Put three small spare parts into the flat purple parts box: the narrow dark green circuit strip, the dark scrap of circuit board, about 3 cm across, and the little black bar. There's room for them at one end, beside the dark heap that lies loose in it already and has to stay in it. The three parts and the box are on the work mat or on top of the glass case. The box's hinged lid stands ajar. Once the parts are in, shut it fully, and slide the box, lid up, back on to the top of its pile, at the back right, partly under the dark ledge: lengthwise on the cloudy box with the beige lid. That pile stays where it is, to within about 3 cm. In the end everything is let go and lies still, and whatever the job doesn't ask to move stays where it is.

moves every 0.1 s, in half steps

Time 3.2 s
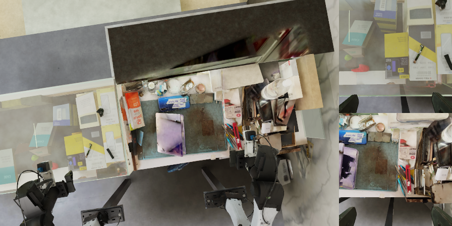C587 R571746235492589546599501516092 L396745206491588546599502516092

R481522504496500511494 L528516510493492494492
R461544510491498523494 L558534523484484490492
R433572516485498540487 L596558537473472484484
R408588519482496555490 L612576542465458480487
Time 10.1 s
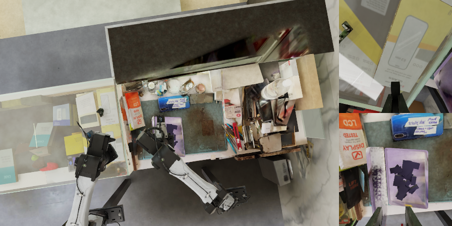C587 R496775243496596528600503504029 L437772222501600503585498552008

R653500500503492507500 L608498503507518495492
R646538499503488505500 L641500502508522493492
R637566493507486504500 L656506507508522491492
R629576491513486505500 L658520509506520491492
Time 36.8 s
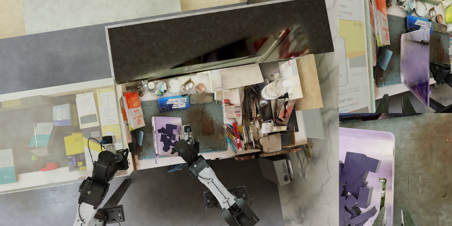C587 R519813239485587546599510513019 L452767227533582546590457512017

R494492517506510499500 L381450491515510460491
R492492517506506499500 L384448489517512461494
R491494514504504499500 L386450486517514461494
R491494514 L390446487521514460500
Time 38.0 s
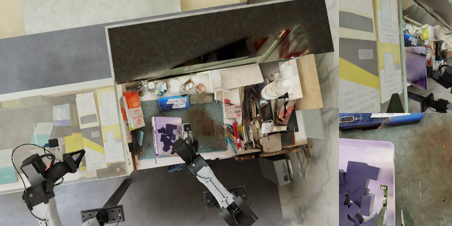C587 R518812241487586549599509510019 L415758227555564554572431507000

L502474502508502493500
L502482502505502495500
L502492500
hold
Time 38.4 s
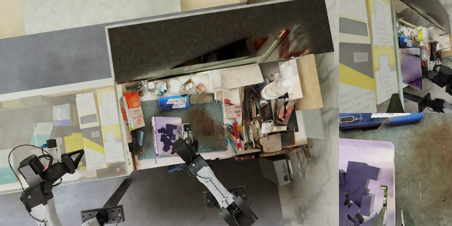C587 R518812241487586549599509510019 L415755227557560555570429504000

hold
hold
hold
R498514500
R496526501
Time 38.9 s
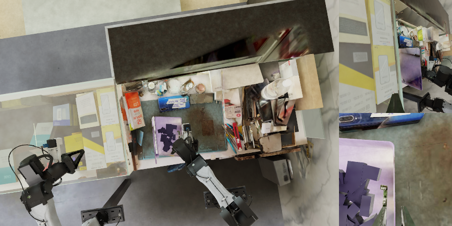C587 R518813242487586549599509510019 L415755227558560555570429504000

R496534501
R499538496
R504538491498500500493
R509540486497500497493
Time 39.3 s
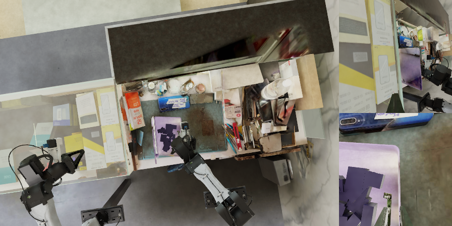C587 R516816244485585551599511510014 L415755227558560555570429504000

R514536481495500497500
R514530481495500497500
R514522481495500497500
R514522483495500497500
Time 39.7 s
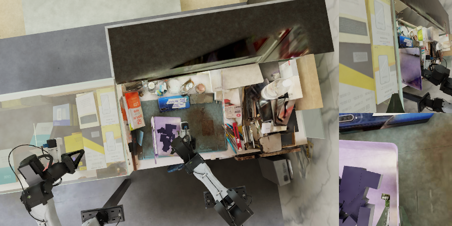C587 R516817244486585551599511510013 L415755227558560555570429504000

R514522483495500497488
R514522481495500497488
R510518484
R512518484
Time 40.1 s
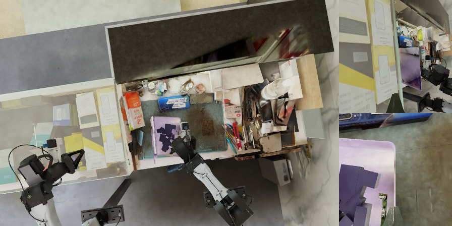C587 R516818243486585551599511510002 L415755227558560555570429504000

R512518484
R512498484
R512480484494500501499
R509462486
R506448493497500505499
R497452503502500509499
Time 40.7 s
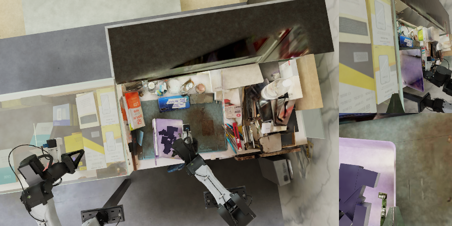C587 R519816240489587547599508509002 L415756227558560555570429505000

R490460508504500509499
R487462512506500511499
R487462512506500511499
R489462514506500511499
R489462512506500511499
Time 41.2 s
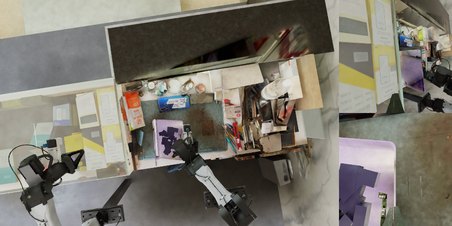C587 R519815239488588546599508509002 L415756227558560555570429505000

R485464513506500510499
R487470514507500508499
R491480512505500505499
R496490507
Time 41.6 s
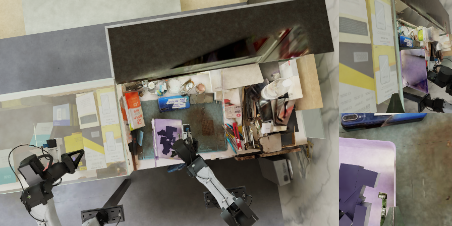C587 R517812240485586548599511510002 L415756227558560555570429505000

R499494506
R499496506
R499496504
hold
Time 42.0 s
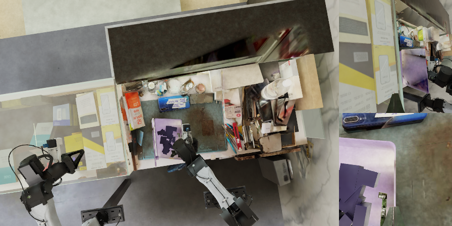C587 R517811241485586548599512510002 L415756227558560555570429505000

hold
R490468500
R482436498500500502499
R469398500503500507499
R461378500504502509499
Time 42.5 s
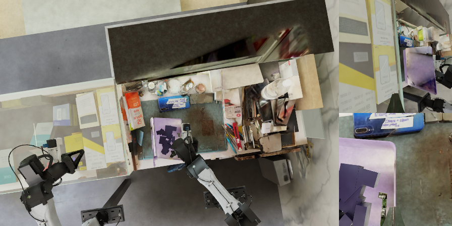C587 R516800241485587548599512509002 L415756227558560555570429505000

R450378493502500509499
R445384490500500508499
R429400487500502508499
R415412488501504506499
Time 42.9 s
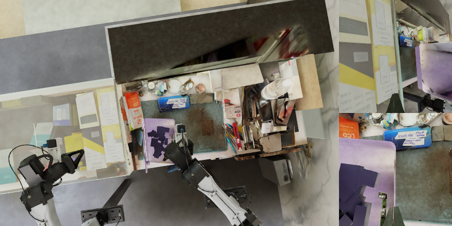C587 R508780240480585548598517511002 L415756227558560555570429505000

R394448487500506502499
R386484488497510495499
R380516486496512491499
R378526488496512491499
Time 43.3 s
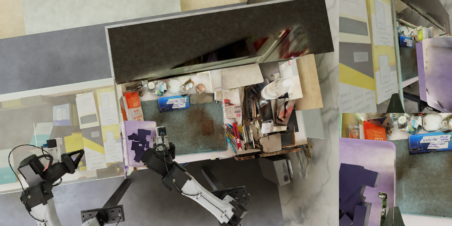C587 R489769237477584548597520512002 L415756227558560555570429505000

R377530492500514492499
R379530492502514492499
R397534492502514492499
R415540494502512490499
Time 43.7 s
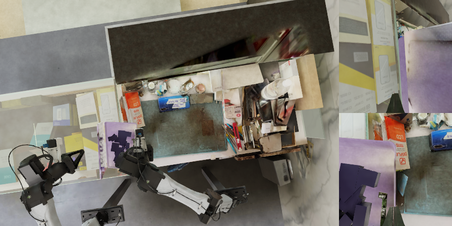C587 R466769235479586547598519509002 L415756227558560555570429505000

R445546498503510486499
R463554502505508485499
R481558502506506483499
R492556500503506484499
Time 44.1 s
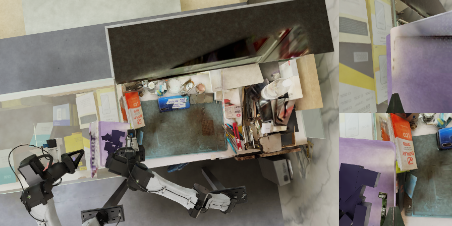C587 R460772235481586548598517507002 L415756227558560555570429505000

R498548500503504484499
R500540498503504486499
R500538498503504488499
R500538498503504488499
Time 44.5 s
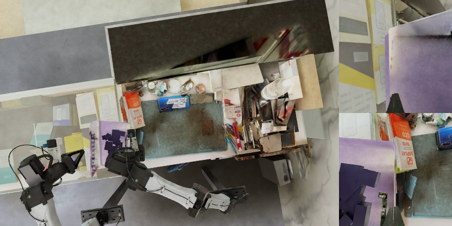C587 R459773235482586549598516507002 L415756227558560555570429505000

R500538498503502488499
R500538498503502486499
R501538496501502488499
R500534498500502490499
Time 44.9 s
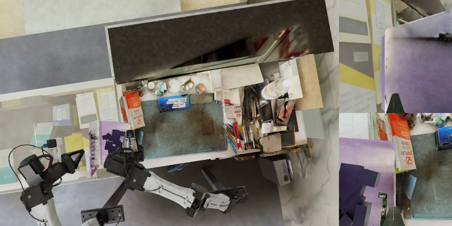C587 R459777235486586550599513506002 L415756227558560555570429505000

R504518499499502494499
R506506499
R506502499
R504502499
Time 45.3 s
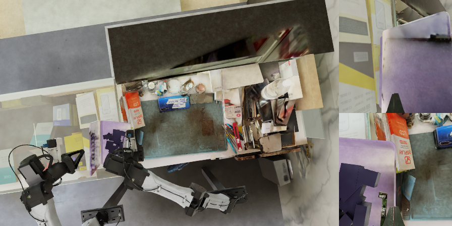C587 R459778235487586550599511505002 L415756227558560555570429505000

hold
hold
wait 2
R500504500 L515498505
R500508500 L532498511500502502500
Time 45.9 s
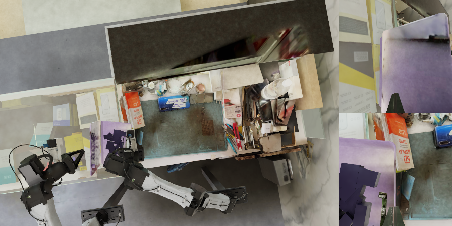C587 R459778235488586550599511505002 L415756227557561555570429505000

R500506500 L544496516
L552492513
L546490506499500504500
L539486500501500506500
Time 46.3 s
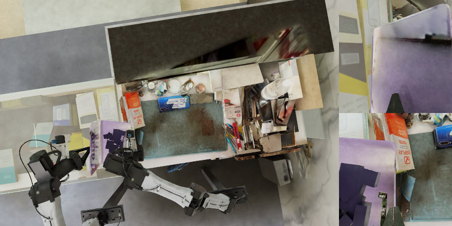C587 R459779235488585551599511505002 L422758230558562552571430505000

L533482499502500509500
R503500497 L531484500502500511500
R503500497498498500517 L531484500501500513500
R503500497498498500517 L531482500503500513500
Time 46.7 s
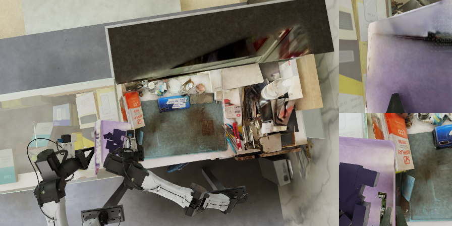C587 R460780235489586550599510505012 L426759229556566550574433506000

R504480489498498500511 L528480502503500513500
R506452481 L526476504505500513500
R507438485506484510505 L526476504505502513500
R504436493513470517505 L525474505507500514500
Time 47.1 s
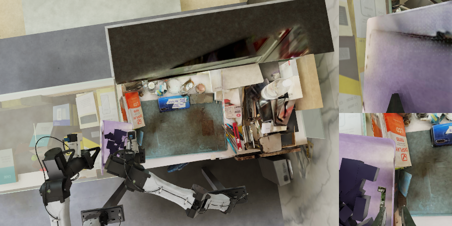C587 R461777233489586549599510506020 L430760229553570547577437507000

R524444495517444516512 L529474506507502514500
R538446502519422514510 L531476507507502516500
R546458506525408509514 L529478506507500516500
R541472507529402506510 L529480508505500515500
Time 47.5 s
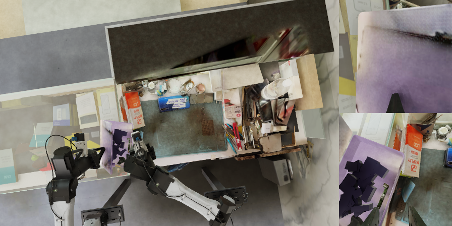C587 R467768235458575550588522541039 L435762229549575544582443506000

R522492494545400500517 L529484508504500517500
R507502485560400497513 L528486510504500517500
R500508482571402495518 L528496510502500517500
R501508484577406496512 L526500512502498517500
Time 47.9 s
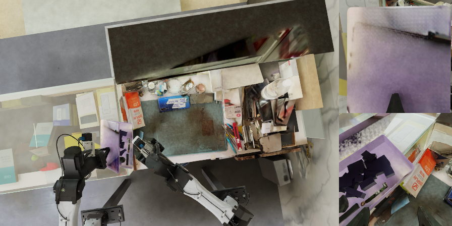C587 R469768235433558546560506580062 L439763229544579542587450504000

R501506486580408499518 L526504514501498516500
R499508484582408499513 L524506513500498518500
R494508478582408499518 L521510515500498518500
R491508474584406502513 L519508516502498519500
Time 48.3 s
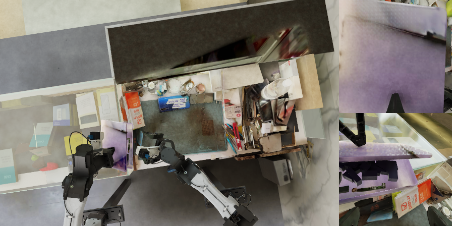C587 R470769236414539534524471593086 L443767228538584538590458505000

R487510475593416506509 L517508516502498517500
R485524474599426507500 L515508516502498517500
R485546474604438504500 L513508515502498517500
R486550481609448507500 L513510515502498517500
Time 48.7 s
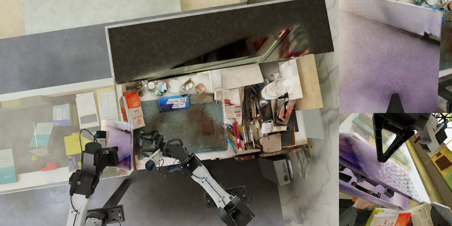C587 R468767234404519520501431573091 L445771228532588535593464504000

R485548484610454510500 L509500514506498511500
R486550487610456510500 L505492513507498508500
R488548489594464508500 L503488513507498504500
R492542490578470507500 L505486513508498502500
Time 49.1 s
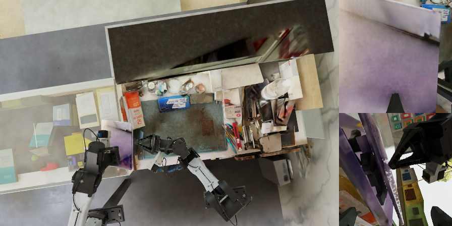C587 R466772232400502504499402519091 L446773229528589535595468505000

R493530492551478503500 L507486514506498501500
R497518497529486500500 L508486512506498501500
R495508503516492501500 L506488511
R494504507510496502500 L504486509
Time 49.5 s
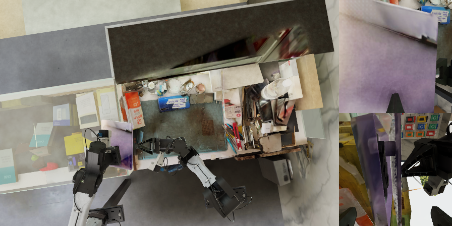C587 R466774230400501497499400504091 L446772230528589536595469505000

R494506509 L503490507
R494508511 L503494505
R496504511
R496496509
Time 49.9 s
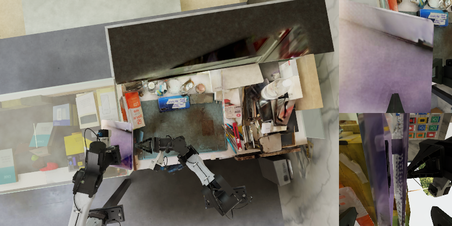C587 R466775231400502497498400502091 L447771230527589537595469505000

R497492505
R498496502
hold
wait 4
R485506501500502502500 L482476488
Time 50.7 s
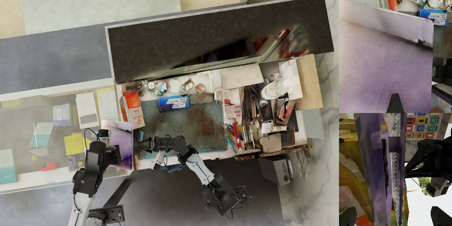C587 R465774232400500496500400501091 L447771230527589537595469505000

R469512501499504506500 L466454478
R458514503497504503500 L431428467502502500519
R449512497492504500500 L398410462504502499519
R451500498494504501500 L403414465509504498523
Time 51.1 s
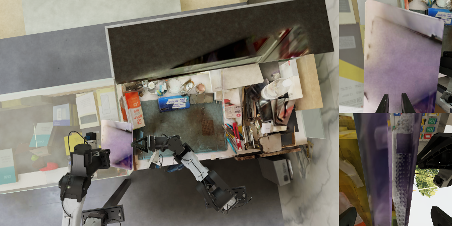C587 R460776232400498496502400499091 L434762226524591534595471510021

R453498500494504499500 L426424472513508497512
R469504501494504499500 L466454478509512496505
R482506500494504499500 L487476483507510497500
R492512500495504497485 L499486485505508497500
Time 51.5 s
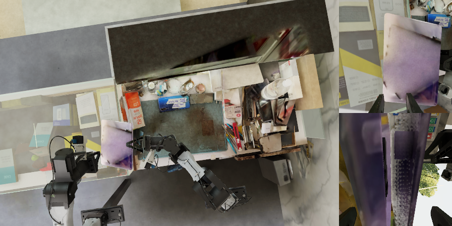C587 R456776232400498496502400499091 L428756225525589537595471507029

R492512498494504499485 L499490484503506497500
R492516498494504499476 L499490485
R492520498494502499483 L499490485
R495516497494502499460 L499490485
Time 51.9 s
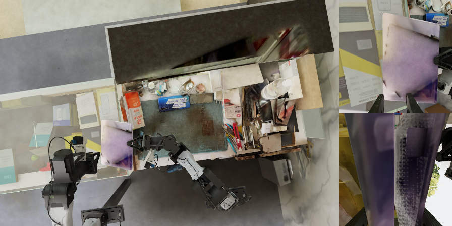C587 R456778233400498497502400500052 L428755224527589537595470504029

R495508495494502499460 L500494490
R495504495494502499460 L499500494
R495500495496502499469 L500504498
R495500495496502499469 L500506498
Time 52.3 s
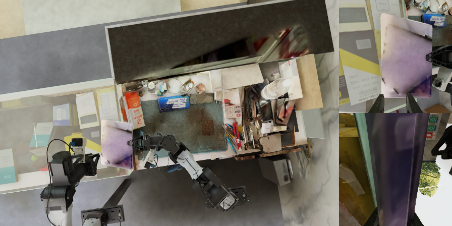C587 R455779233400498497502400500032 L428754223528588538595469503029

R495500495496502499469 L498506498
R495500495 L498506500
R497500495 L500506500
R499482496 L500506500
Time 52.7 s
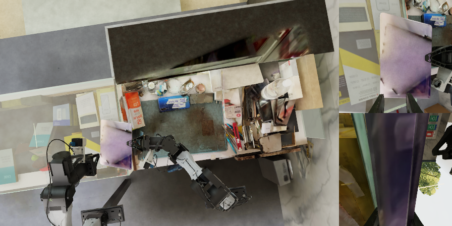C587 R455779233400498498502400500032 L428754223528588538595469503029

R501466496 L500506500
R533452509498506500490 L500504500
R563438520500512502490
R609448536501522504490
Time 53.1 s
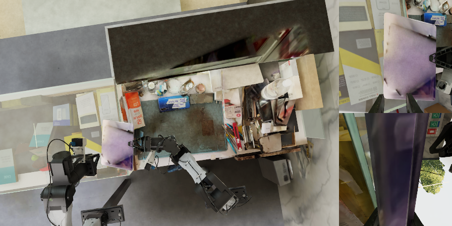C587 R457777232400501499499400504032 L428754223528588538595469503029

R644454556505532505490
R660462565507542506490
R658468563509548506490
R654474562511558504490
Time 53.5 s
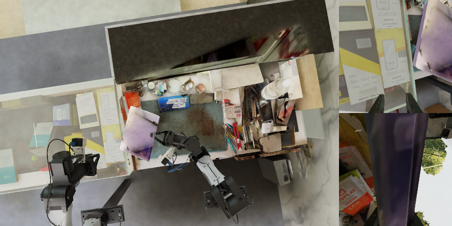C587 R484776244403502525499400506032 L428754223528588538595469503029

R654480566511566504490
R655484570512572503490
R658486575512574503490
R662488576512576501490
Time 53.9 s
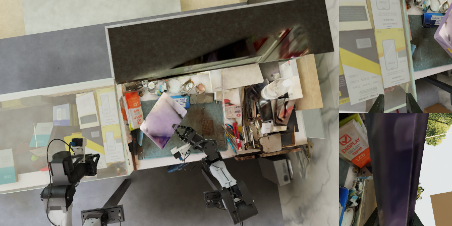C587 R507779255418503558501400506032 L428754223528588538595469503029

R664486574514578501490
R664486572515578499490
R667486571513578499490
R667490569511578496490
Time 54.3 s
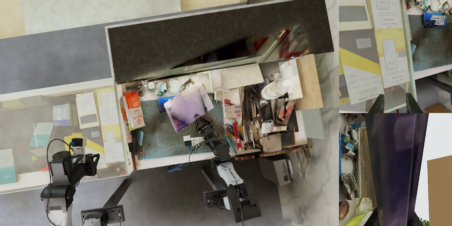C587 R529781265443502582502400505032 L428754223528588538595469503029

R666498564511580496490
R665508562507562495490
R669518561503544495490
R657506558507530495490
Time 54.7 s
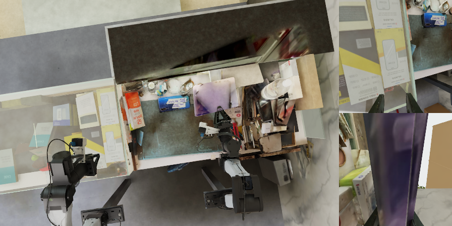C587 R559786277479504598503400505032 L428754223528588538595469503029

R633488555513518495490
R592496538511504494490
R568504525509496496490
R540510515507492495490
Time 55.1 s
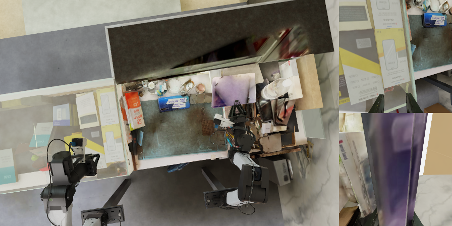C587 R576788283487500599503400501032 L428754223528588538595469503029

R525516509505492497490
R513512505503492497490
R508508502
R506506499
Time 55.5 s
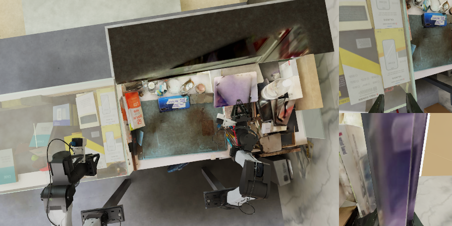C587 R578789284485498599502400499032 L428754223528588538595469504029

R506506501
R504506501
R504506501
R504506499
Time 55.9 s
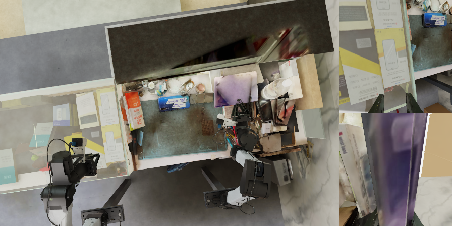C587 R579789284484498599502400498032 L428754223528588538595469504029

R502506498
R502504498
R500504500
R500504500
